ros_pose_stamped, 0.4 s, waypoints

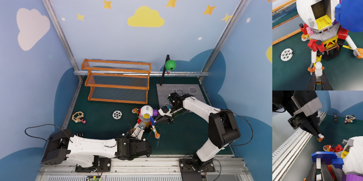R 200 -60 185, -36 87 -34, 92 38 0, 6. L 153 53 147, 80 -21 -56, -40 -88 -24, 10. Camera -138 74 882, 64 -2 -77, 0 -100 2
right_pose: {position: {x: 0.2002, y: -0.0605, z: 0.1850}, orientation: {x: -0.455, y: -0.681, z: -0.320, w: 0.476}}
right_gripper: {position: 0.0064}
left_pose: {position: {x: 0.1528, y: 0.0526, z: 0.1468}, orientation: {x: -0.850, y: 0.241, z: -0.468, w: 0.006}}
left_gripper: {position: 0.0101}

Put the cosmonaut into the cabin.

right_pose: {position: {x: 0.2002, y: -0.0605, z: 0.1849}, orientation: {x: -0.455, y: -0.685, z: -0.317, w: 0.473}}
right_gripper: {position: 0.0000}
left_pose: {position: {x: 0.1767, y: 0.0086, z: 0.1908}, orientation: {x: -0.794, y: 0.039, z: -0.606, w: -0.031}}
left_gripper: {position: 0.0000}
